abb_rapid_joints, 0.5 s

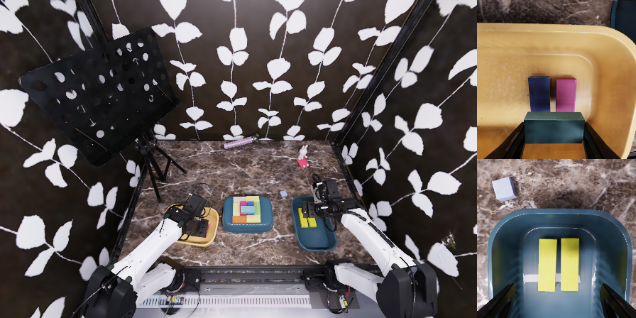R joints 9 66 45 -47 2 9, 248 -270 95, 36 3 -93, 0 -100 -3, 85. L joints -25 60 38 -54 -4 -16, 179 230 65, 21 -4 -98, -16 -99 1, 61. Camera -101 71 899, 62 -2 -78, -1 -100 2
T_ROB_R: MoveAbsJ [9.1,66.0,44.7,-47.3,2.1,8.7], vmax, fine, tool0;
T_ROB_R: g_MoveTo 84.7;
T_ROB_L: MoveAbsJ [-24.7,60.2,38.4,-54.3,-3.6,-15.7], vmax, fine, tool0;
T_ROB_L: g_MoveTo 60.8;

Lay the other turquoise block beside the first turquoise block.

T_ROB_L: MoveAbsJ [-33.4,76.2,63.9,-64.5,-6.2,-28.2], vmax, fine, tool0;
T_ROB_L: g_MoveTo 50.3;
